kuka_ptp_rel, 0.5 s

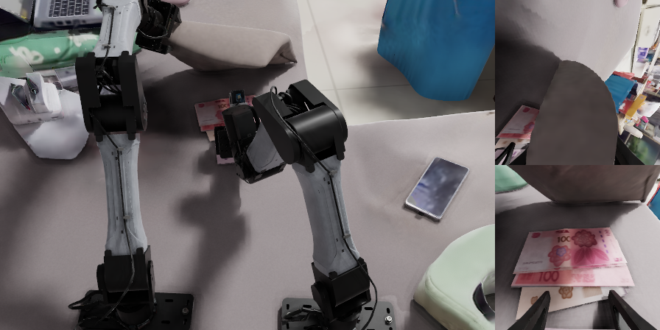R joints 30 120 50 40 16 10, 454 25 17, 86 17 -48, 19 -98 -1, 70. L joints 7 135 135 -52 24 -68, 596 179 183, 60 -34 -73, 68 -27 68, 60. Camera -373 -36 871, 65 3 -76, 4 -100 0

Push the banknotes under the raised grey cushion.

R: PTP_REL {A1 2.07, A2 -10.80, A3 -7.44, A4 -6.59, A5 1.83, A6 1.78}
R: GRIP(70.4)
L: GRIP(35.5)
